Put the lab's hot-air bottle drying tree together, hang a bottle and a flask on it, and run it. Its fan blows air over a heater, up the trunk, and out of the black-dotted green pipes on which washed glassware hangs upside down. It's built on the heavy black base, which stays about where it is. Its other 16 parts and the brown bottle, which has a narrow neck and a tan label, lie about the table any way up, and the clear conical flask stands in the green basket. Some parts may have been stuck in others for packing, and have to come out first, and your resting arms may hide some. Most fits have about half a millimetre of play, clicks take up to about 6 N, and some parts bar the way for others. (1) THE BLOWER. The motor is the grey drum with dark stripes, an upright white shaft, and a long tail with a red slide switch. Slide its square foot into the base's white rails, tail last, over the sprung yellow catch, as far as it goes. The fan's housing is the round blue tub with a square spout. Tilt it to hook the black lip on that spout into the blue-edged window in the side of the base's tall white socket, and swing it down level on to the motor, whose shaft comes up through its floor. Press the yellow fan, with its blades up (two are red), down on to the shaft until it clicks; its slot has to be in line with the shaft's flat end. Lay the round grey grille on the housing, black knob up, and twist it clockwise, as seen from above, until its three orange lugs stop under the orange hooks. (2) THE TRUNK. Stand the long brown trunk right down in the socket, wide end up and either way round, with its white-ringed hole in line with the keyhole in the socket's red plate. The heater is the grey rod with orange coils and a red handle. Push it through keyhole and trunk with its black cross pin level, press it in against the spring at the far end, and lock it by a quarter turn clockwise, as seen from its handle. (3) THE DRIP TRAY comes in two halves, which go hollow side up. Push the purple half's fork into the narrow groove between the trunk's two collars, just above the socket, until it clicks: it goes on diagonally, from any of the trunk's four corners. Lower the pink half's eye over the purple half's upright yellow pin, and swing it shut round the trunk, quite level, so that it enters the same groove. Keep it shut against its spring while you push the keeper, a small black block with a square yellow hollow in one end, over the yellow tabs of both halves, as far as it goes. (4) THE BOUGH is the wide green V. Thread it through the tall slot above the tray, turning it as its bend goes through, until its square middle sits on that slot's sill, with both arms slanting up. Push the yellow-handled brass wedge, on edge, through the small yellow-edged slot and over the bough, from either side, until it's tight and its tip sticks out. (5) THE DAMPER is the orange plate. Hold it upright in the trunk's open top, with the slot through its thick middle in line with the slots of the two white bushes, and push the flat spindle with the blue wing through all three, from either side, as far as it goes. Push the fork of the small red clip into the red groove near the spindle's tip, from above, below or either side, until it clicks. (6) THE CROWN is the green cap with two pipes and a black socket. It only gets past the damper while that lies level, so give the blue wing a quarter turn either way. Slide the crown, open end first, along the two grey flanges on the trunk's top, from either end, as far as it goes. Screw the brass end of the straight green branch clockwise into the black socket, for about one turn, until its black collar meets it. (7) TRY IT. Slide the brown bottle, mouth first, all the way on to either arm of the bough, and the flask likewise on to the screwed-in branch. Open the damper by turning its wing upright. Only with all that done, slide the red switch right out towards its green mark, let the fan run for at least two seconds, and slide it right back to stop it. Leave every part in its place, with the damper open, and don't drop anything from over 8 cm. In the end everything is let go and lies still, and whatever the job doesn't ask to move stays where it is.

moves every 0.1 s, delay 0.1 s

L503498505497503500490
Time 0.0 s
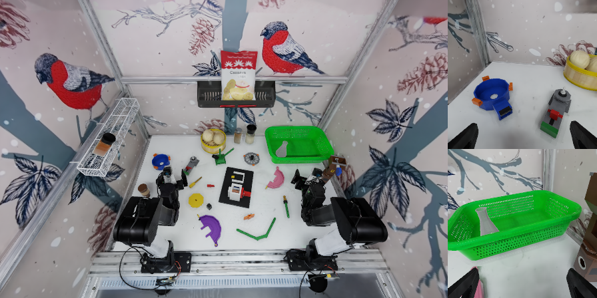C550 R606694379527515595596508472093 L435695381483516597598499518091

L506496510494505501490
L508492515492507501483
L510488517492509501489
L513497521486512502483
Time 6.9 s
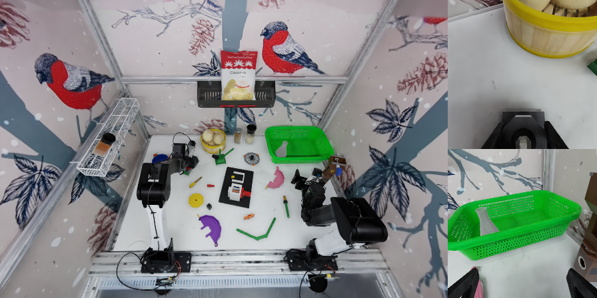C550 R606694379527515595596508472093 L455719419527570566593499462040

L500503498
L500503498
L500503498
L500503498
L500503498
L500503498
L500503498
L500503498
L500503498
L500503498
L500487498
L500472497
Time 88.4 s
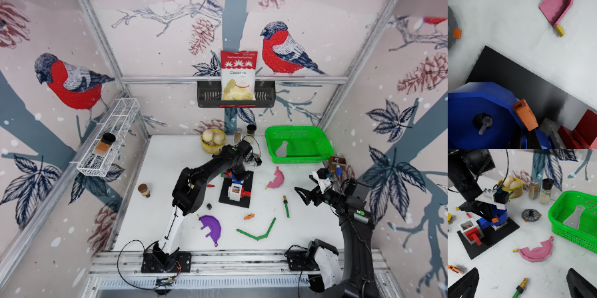C550 R584668351447538575582499558093 L526706378532595508532497405005

L499504496
L499504496
L499504495
L499504495
L499504495
L499504496
L499504496
L500503496
L500502496501501501497
L500500497504501500497
L500499497506501500497
L500497497508501500497
L500496496508501500497
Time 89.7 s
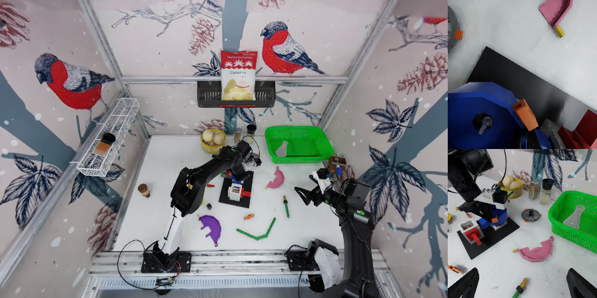C550 R584668351447538575582499558093 L526706378534594510533499405005

L499496496508501501497
L498496497506500502497
L498496497505501503497
L498496497504501504497
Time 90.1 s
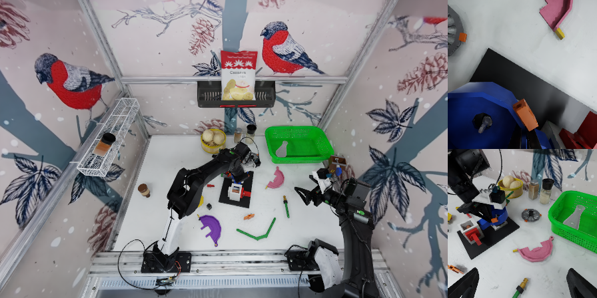C550 R584668351447538575582499558093 L526707378536592513533501406005

L498496496504501504497
L498496496504501504497
L498496496503501504497
L498496496503501504497
L498496496503501504497
L498495497504501503497
L498495497504501503497
L498496497503501504497
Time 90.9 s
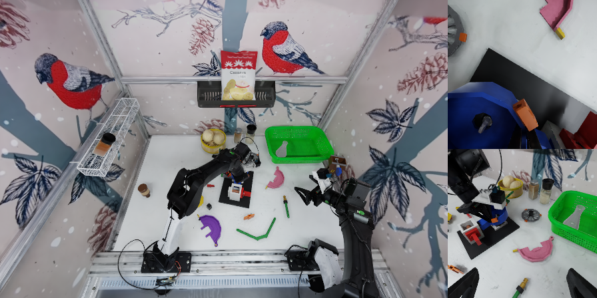C550 R584668351447538575582499558093 L526707378536592514533501406005

L498496496503501504497
L498496497503501504497
L499498498502500502497
L501500499500500500497
L501500499
L501501497500501500514
L501501496500501501513
L501500497500501501510
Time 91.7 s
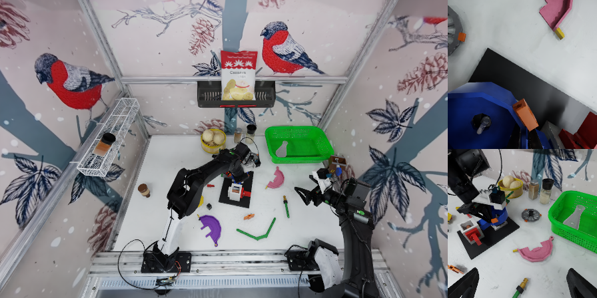C550 R584668351447538575582499558093 L525711376535593510533498406017

L503489502504501500500
L504482503505501499500
L504482503505501499500
L503482504505501499500
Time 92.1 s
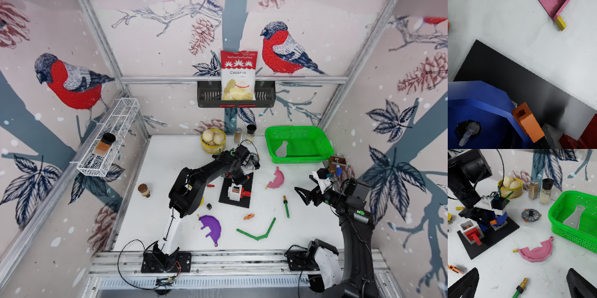C550 R584668351447538575582499558093 L525711376534594509533497406017

L502483505505500499500
L502484504505500499500
L502486504505500498500
L503488504504501498500
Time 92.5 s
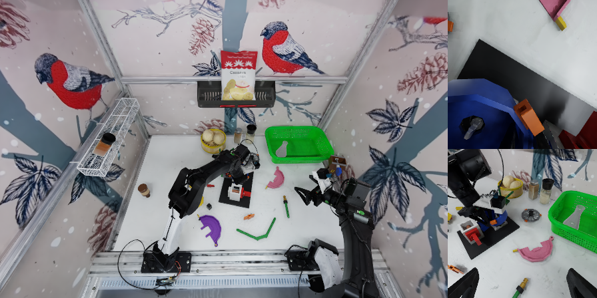C550 R584668351447538575582499558093 L525708376534593512533500406017

L503493503
L503499502
L502502501
L501503501
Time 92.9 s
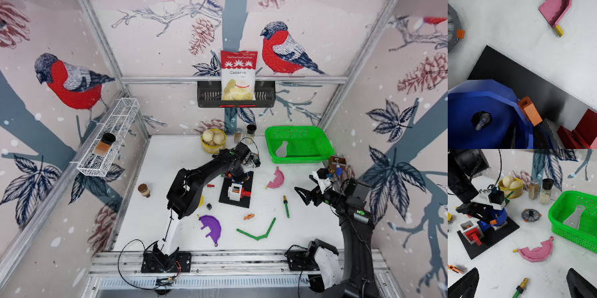C550 R584668351447538575582499558093 L525707377535593513533501406017

L501503501
L500503501
L500503500
L499503499
